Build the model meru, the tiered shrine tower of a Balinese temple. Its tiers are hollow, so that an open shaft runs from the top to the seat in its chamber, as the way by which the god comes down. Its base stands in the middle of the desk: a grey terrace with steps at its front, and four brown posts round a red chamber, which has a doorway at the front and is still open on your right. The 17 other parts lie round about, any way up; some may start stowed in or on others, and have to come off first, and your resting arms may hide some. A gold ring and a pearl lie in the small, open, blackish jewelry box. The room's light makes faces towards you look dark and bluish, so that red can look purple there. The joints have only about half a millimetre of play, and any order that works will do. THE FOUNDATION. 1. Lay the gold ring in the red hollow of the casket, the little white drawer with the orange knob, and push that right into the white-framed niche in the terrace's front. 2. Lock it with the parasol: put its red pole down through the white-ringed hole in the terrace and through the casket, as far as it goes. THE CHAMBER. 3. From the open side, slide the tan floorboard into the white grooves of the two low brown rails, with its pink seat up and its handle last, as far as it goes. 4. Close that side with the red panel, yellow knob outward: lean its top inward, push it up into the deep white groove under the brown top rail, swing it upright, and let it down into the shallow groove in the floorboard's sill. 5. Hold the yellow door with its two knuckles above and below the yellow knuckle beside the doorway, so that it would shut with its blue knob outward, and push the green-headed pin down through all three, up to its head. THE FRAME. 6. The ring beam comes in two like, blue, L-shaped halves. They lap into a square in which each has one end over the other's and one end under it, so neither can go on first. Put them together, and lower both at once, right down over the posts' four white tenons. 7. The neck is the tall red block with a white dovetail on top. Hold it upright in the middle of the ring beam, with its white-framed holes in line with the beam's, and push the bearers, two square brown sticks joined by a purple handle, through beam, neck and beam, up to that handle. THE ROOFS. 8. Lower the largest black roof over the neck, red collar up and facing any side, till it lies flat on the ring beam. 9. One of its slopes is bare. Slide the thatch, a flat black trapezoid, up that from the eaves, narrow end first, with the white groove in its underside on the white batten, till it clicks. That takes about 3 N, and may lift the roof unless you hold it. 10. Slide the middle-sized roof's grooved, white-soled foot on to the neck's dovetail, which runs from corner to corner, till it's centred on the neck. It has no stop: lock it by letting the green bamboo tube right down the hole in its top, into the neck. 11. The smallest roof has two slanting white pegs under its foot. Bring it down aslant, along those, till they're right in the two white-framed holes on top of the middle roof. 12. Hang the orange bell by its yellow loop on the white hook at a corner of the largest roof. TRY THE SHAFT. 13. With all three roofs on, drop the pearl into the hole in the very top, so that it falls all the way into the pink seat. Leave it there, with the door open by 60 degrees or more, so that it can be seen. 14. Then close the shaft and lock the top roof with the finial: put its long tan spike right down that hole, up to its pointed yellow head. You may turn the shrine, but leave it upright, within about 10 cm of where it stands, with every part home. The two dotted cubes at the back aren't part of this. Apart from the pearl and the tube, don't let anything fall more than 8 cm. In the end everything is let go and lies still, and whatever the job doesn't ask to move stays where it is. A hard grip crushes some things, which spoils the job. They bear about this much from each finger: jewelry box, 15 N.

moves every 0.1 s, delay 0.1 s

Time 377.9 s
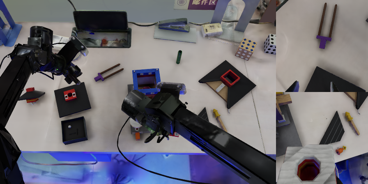C562 R522677324527588540596480480040 L446692376535586537566506425039

R487497506492488506490 L513531510496510500500
R486497506493487506490 L514532509496510500500
R487496506494488506490 L512530508496508500500
R485495508494486508490 L512528506497506500500
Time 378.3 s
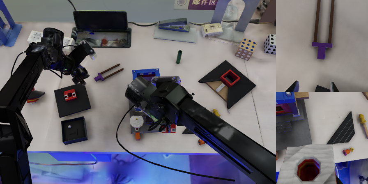C562 R518676326515593534599486495040 L449704381537588529557503418039

R483493510494483510490 L513525505498504500500
R481490511496481511490 L509514503
R479489511497480511490 L506504500
R479488512498480511490 L503498500
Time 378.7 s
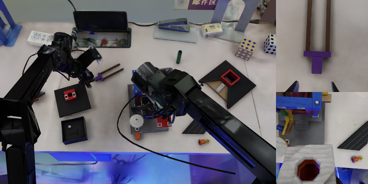C562 R513673330497596529599498516040 L453711382538589526554501416039

R480487513499480511490 L501498500
R482485512501480512490 L501498499
R482483512503480512490 L501498499
R482481513505480512490 L501499499
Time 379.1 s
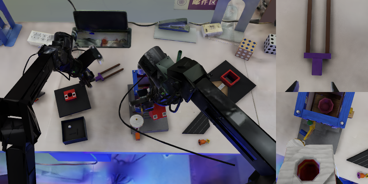C562 R508668335479594526592510538040 L453711382538589526554502416039

R482480513506480512490 L501499498
R483481512506479512490 L501499499
R484480512507479511490
R485479512508480511490
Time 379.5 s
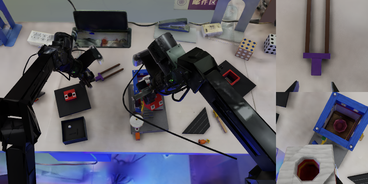C562 R504662340462589525579517559040 L453711382538589526554501416039

R485479512509480511490
R486479511510480512490
R487479511511480512490
R488478510511481511490
